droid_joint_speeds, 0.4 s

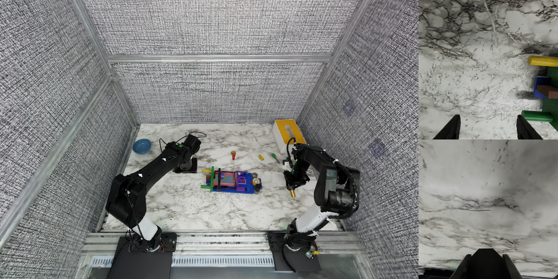R joints -12 98 64 -68 1 -17, 236 -357 65, -21 2 -98, 9 -99 -4, 30. L joints -29 92 72 -58 -8 -28, 300 164 133, 25 1 -97, 0 -100 -1, 54. Camera -138 52 897, 64 0 -77, 0 -100 -1

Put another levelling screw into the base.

[0.22, -0.47, -0.43, 1.24, -0.71, -0.06, 1.00, 0.00, 0.00, 0.00, 0.00, 0.00, 0.00, 0.42]
